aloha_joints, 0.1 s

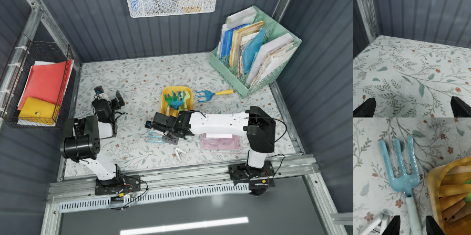R joints 68 103 78 -47 14 -5, 184 52 99, 33 20 -92, 90 -36 25, 30. L joints 3 98 28 55 -5 -6, 426 341 98, 95 13 -27, 16 -98 10, 90. Camera -163 38 922, 46 -3 -89, -10 -99 -2
[0.060, 1.715, 0.480, 0.955, -0.085, -0.109, 1.00, 1.191, 1.791, 1.356, -0.814, 0.244, -0.083, 0.33]

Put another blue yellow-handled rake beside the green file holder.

[0.060, 1.715, 0.480, 0.955, -0.085, -0.109, 1.00, 1.179, 1.867, 1.590, -1.093, 0.358, 0.374, 0.32]
